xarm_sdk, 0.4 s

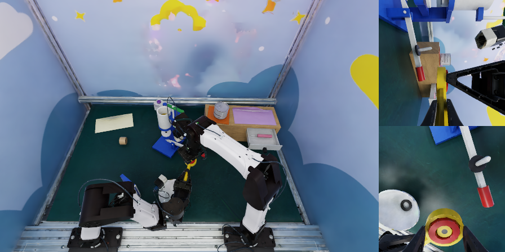R 273 -68 175, 12 9 -99, 62 -79 0, 48. L 214 -54 154, 97 -23 0, 0 0 100, 13. Camera -131 -47 880, 63 -2 -77, -1 -100 2
right.set_servo_cartesian([272.7, -68.1, 175.4, 179.9, -8.7, 38.2])
right.set_gripper_position(432)
left.set_servo_cartesian([214.4, -54.1, 153.6, 90.1, 0.1, 76.6])
left.set_gripper_position(115)

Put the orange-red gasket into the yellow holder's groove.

right.set_servo_cartesian([270.2, -69.6, 191.5, 179.8, -6.6, 38.2])
right.set_gripper_position(414)
left.set_servo_cartesian([214.4, -54.3, 153.6, 90.0, 0.2, 76.6])
left.set_gripper_position(0)
